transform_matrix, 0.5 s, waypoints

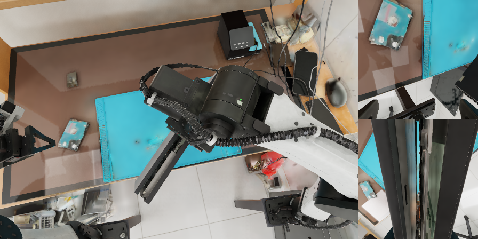R 219 7 263, 20 15 -97, -64 -73 -24, 38. L 251 391 166, 10 -49 -86, 5 -87 50, 93. Camera 76 46 750, 33 -5 -94, -14 -99 0
right matrix: 0.742 -0.641 0.196 0.219 -0.669 -0.729 0.145 0.007 0.050 -0.238 -0.970 0.263; gripper: 0.038
left matrix: 0.994 0.052 0.099 0.251 0.094 -0.865 -0.492 0.391 0.060 0.499 -0.865 0.166; gripper: 0.093

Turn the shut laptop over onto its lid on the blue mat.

right matrix: 0.741 -0.638 0.208 0.210 -0.671 -0.704 0.232 0.011 -0.001 -0.312 -0.950 0.290; gripper: 0.000
left matrix: 0.994 0.052 0.098 0.251 0.094 -0.866 -0.491 0.391 0.059 0.497 -0.865 0.166; gripper: 0.094
